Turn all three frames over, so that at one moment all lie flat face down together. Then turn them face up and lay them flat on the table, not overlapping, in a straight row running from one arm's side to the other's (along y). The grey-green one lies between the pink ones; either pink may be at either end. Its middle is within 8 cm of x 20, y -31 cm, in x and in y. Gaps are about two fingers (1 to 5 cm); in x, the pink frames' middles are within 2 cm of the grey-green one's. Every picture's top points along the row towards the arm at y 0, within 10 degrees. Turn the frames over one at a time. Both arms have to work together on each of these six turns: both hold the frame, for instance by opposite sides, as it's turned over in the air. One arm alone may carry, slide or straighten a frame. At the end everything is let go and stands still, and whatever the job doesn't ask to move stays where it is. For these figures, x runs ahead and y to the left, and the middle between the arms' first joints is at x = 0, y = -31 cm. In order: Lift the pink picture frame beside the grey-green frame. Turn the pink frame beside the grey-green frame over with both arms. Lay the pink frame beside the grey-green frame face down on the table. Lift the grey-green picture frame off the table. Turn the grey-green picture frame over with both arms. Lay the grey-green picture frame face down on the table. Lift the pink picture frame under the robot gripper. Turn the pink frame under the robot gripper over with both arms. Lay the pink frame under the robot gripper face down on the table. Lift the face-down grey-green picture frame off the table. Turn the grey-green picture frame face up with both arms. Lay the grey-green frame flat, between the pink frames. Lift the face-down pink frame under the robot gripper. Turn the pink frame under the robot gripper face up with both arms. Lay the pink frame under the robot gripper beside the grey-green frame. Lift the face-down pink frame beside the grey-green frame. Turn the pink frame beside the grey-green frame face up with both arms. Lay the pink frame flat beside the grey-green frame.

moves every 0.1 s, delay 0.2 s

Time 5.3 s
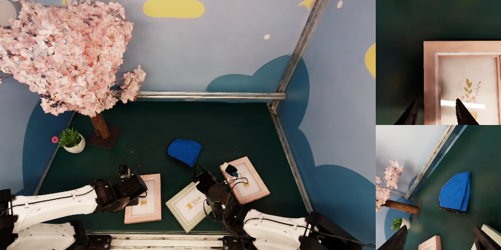C550 R513683346469523592554584497085 L441706330496589546600499510049

R502496500501502502500 L497498498
R501496500 L497498499
R501497500 L497498499
R501497500 L497498499
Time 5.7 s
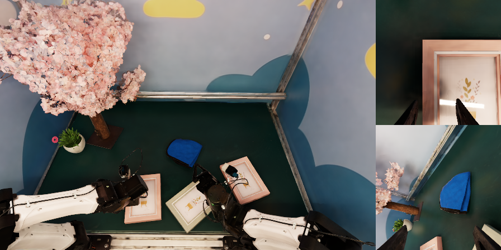C550 R513683346471522593553585497085 L441706330496589545599499510049

R500498500 L498498499
R500498500 L498499499
hold
hold
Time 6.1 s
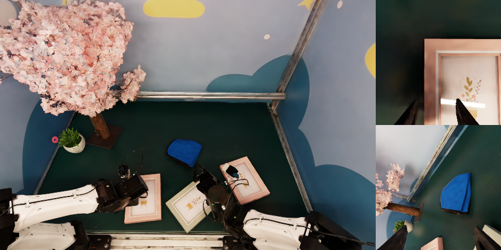C550 R513682346471522593552585497085 L440706329495589544599500511049

hold
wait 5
L498506500
L496511499
L495515498
